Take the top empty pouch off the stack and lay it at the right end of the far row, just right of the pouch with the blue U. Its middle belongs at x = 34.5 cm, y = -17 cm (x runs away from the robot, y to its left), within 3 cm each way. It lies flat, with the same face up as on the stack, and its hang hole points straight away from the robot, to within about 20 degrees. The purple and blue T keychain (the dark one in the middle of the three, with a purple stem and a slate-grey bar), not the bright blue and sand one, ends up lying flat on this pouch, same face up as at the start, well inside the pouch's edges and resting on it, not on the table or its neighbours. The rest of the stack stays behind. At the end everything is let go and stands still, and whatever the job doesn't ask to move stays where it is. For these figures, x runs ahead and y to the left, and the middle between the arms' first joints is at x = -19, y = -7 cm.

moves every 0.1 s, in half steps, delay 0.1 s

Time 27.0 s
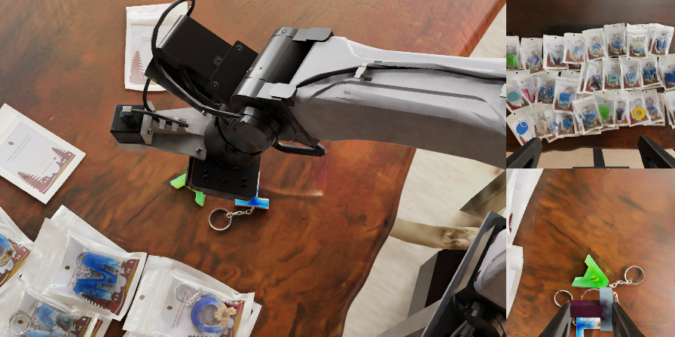C571 R483674305470595506513498599040 L435611204459588524553502585092

R404498516500516500500
R378498522500522500500
R369498523500526500500
R367498524500530500500
R370500525499530498500
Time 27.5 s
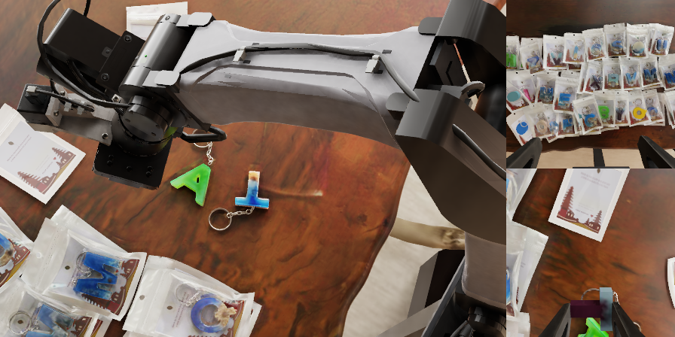C571 R458673309469595509522498598039 L435611204459588524553502585092

R375504524498532497500
R377508525497532495500
R413530518498526492500
R444550512497522490500
R489564504496514486500
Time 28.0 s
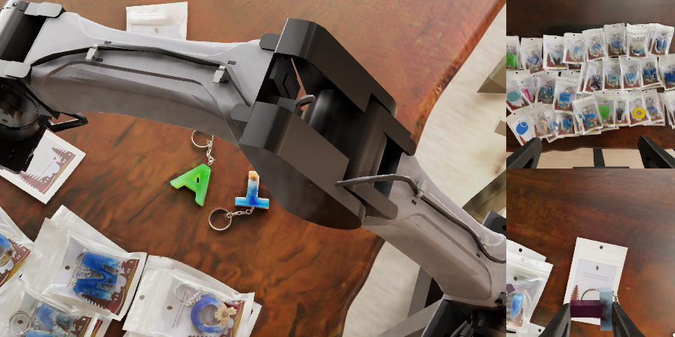C571 R428672314467593514537499593039 L435611204459588524553502585092

R503562505498510489500
R508550505500506493500
R505540504
R504538502
R504536502
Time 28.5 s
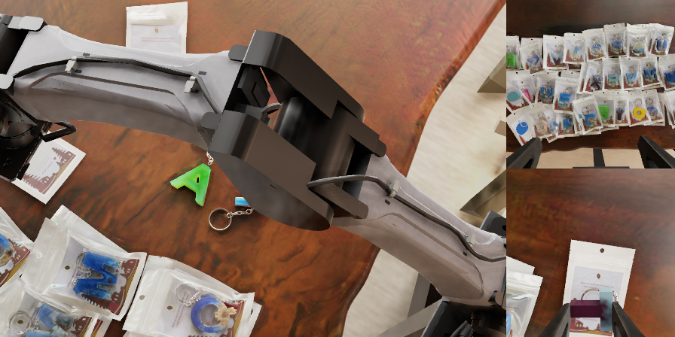C571 R427679314472595514541499591039 L435611204459588524553502585092

R500532504
R500530504
R501526502
R501516502
R498504501
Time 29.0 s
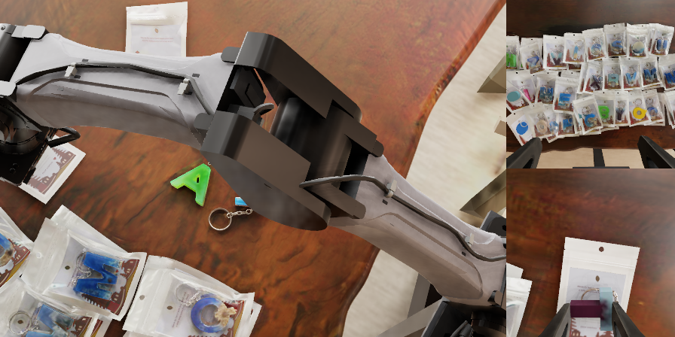C571 R428683315473595514542498591039 L435611204459588524553502585092

hold
hold
hold
hold
R502500499500500500539
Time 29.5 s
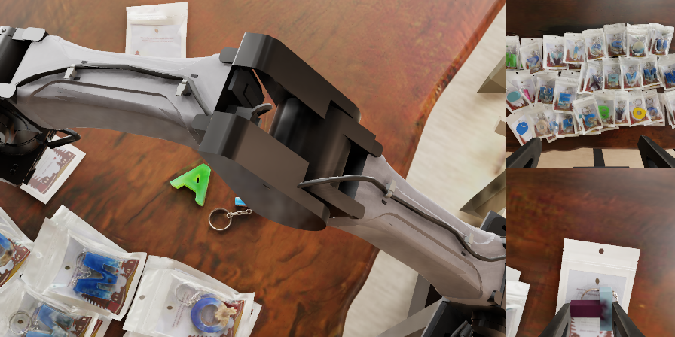C571 R427683315473595515542498591039 L435611204459588524553502585092

R500500500500500500539
R502500499500500500522
hold
hold
hold
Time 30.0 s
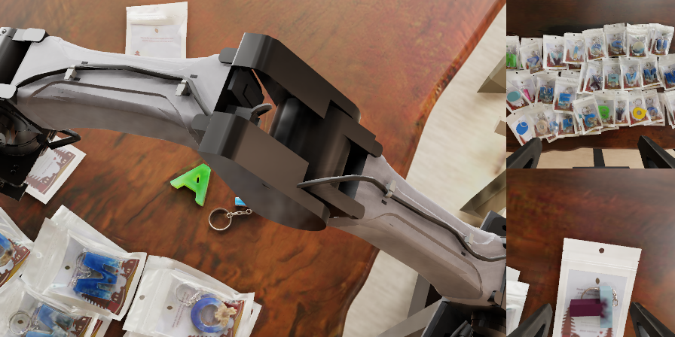C571 R427684315473595515542498591077 L435611204459588524553502585092

R498480501
R498464501
R508432498
R517400494502500503500
R545384482503500510500
R569364470505500516500
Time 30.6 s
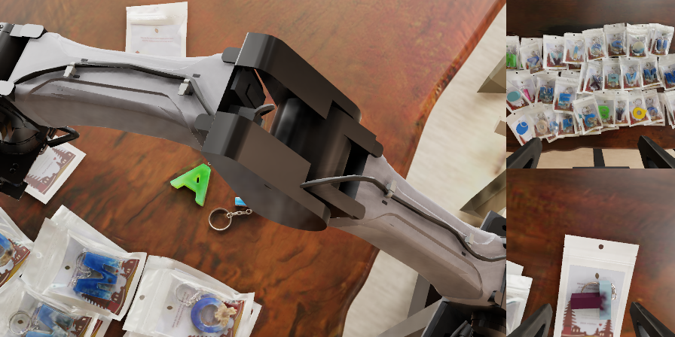C571 R429681314475596514542498591077 L435611204459588524553502585092

R567368471507500519500
R538382482510500524500
R510424494508500521500
R503460501506500513500
R498472504503500510500
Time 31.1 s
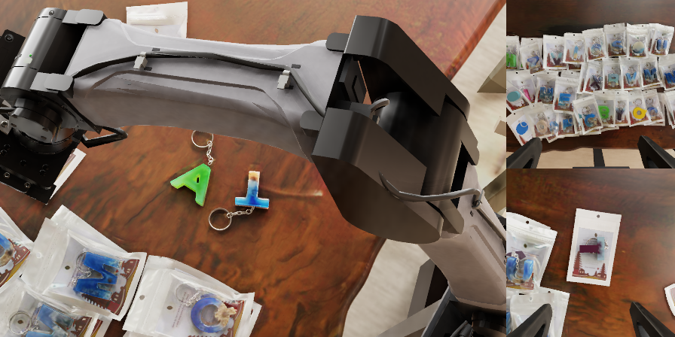C571 R440665309469594516541498591077 L435611204459588524553502585092

R496468505502500508500
R495464503503500510500
R496464505502500508500
R496466505502500508500
R496468505502500508500
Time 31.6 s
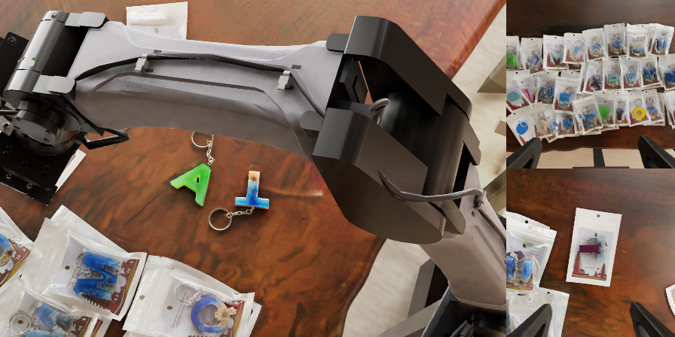C571 R440665309469593517542498591077 L435611204459588524553502585092

R497474502501500506500
R498486504
R498496504
hold
hold
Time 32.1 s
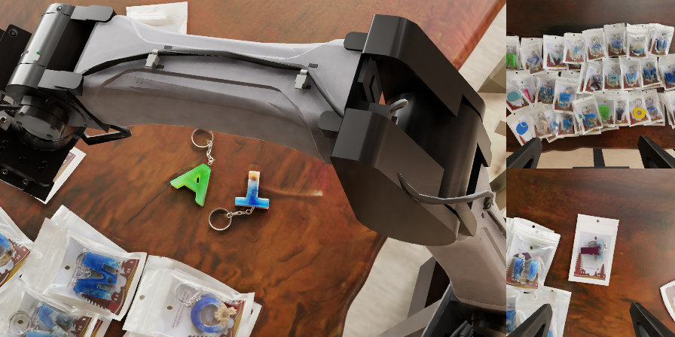C571 R440662309466592517542498591077 L435611204459588524553502585092

hold
hold
hold
hold
hold
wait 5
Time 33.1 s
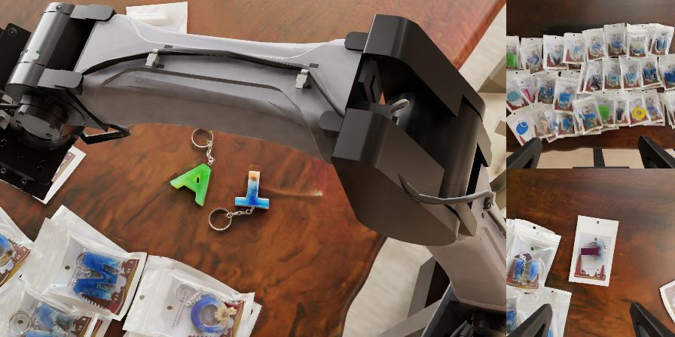C571 R440661309465592518542498591077 L435611204459588524553502585092

hold
hold
hold
hold
hold
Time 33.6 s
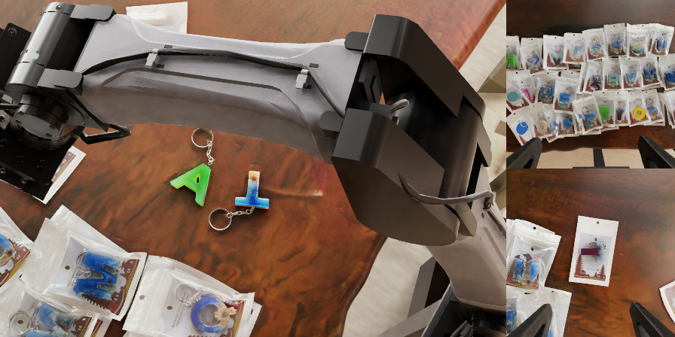C571 R439661309465592518542498591077 L435611204459588524553502585092

hold
hold
hold
hold
hold
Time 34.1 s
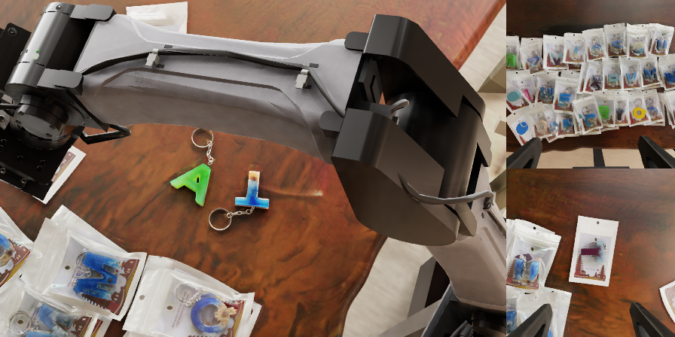C571 R439661309465592518542498591077 L435611204459588524553502585092

done
